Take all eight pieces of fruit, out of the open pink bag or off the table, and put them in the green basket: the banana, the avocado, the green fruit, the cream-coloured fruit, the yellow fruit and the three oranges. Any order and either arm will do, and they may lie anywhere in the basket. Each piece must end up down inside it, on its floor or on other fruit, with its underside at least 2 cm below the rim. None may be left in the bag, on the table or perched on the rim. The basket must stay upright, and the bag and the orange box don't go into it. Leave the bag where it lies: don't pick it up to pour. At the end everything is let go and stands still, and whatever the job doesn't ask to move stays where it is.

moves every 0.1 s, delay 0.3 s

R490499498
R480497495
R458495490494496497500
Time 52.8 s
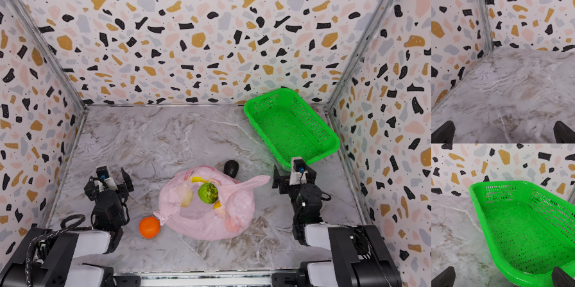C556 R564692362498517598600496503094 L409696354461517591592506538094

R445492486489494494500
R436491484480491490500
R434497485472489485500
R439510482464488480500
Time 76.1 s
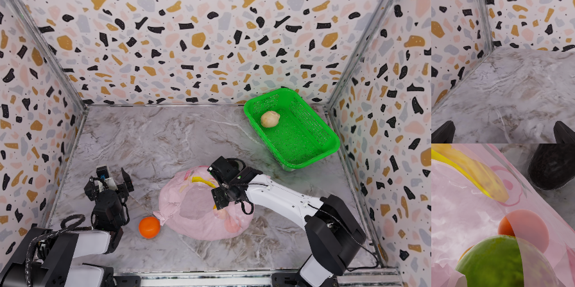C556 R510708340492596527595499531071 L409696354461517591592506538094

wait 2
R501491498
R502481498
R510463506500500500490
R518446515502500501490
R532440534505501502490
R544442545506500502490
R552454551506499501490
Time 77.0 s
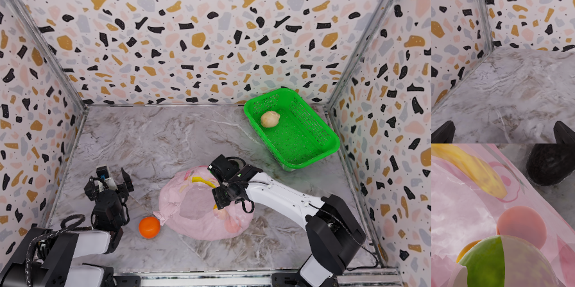C556 R512704341494597525595499530071 L409696354461517591592506538094

R553465553506497501490
R550477555506495501490
R547486558506494501490
R546492560506494501490
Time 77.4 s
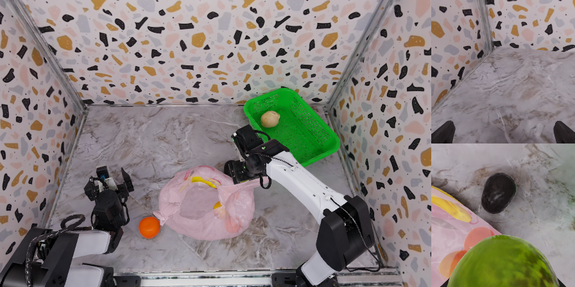C556 R529689359493595532597499523071 L409696354461517591592506538094

R545492563508494502490
R544494565510495503490
R543496568512495503490
R542500569512495503490
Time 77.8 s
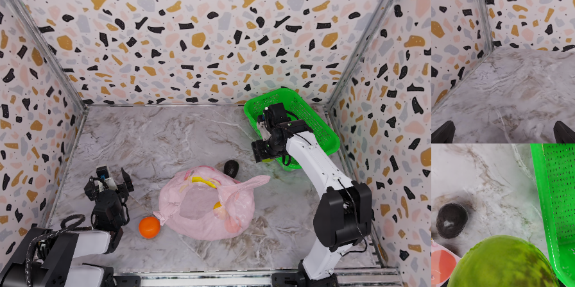C556 R547690377493594533598499522071 L409696354461517591592506538094

R542504570512495502490
R541510570512496502490
R540516568512496502490
R533522562511496502490
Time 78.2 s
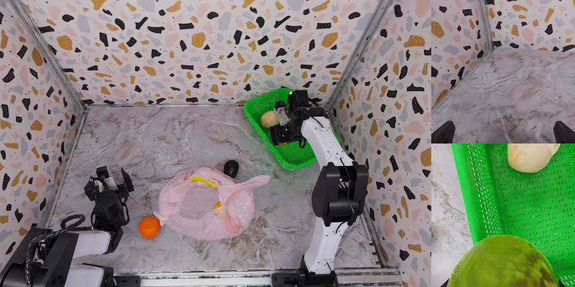C556 R562694395492592537598500521071 L409696354461517591592506538094

R528526556510496502490
R517525544509497501490
R510522536509497501490
R503514527508497501490
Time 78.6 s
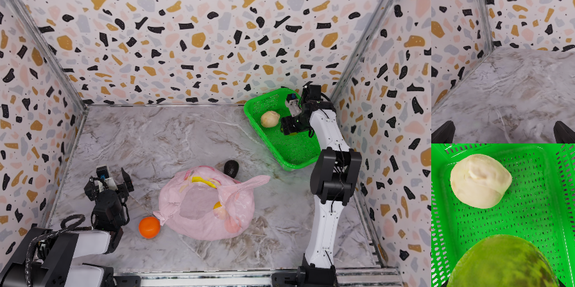C556 R576705414491590542598501521071 L409696354461517591592506538094

R501507525509497501490
R501500522509498501490
R501497520508498500490
R501497516507499500490
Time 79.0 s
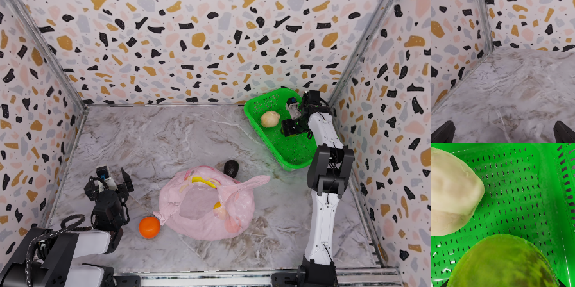C556 R580718421489590543598501522071 L409696354461517591592506538094

R501497513505499500490
R501496510504499500519
R500497508504499500519
R500496508504499500517
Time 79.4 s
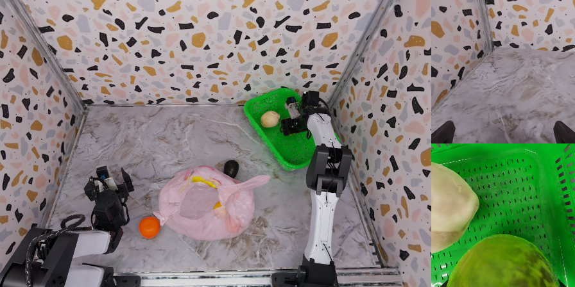C556 R580719424489588546597501522071 L409696354461517591592506538094

R500495508504499500500
R500496506503499501500
R500497504
R500497503
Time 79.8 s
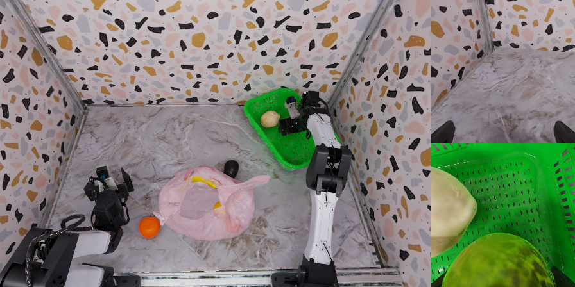C556 R580719425489587547597500523089 L409696354461517591592506538094

R501496503
R501496502
R501497501
hold
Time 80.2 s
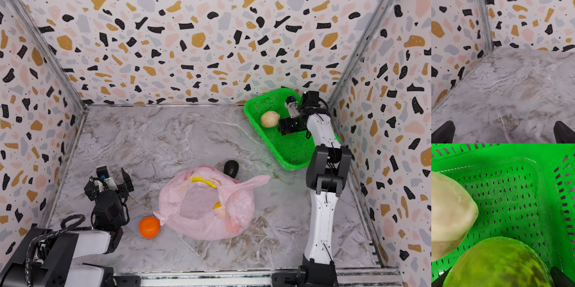C556 R580719426488587548597501523089 L409696354461517591592506538094

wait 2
R500491496
R500481494
R494459485499496499500
R488438477498492498500
R472421466499485497500
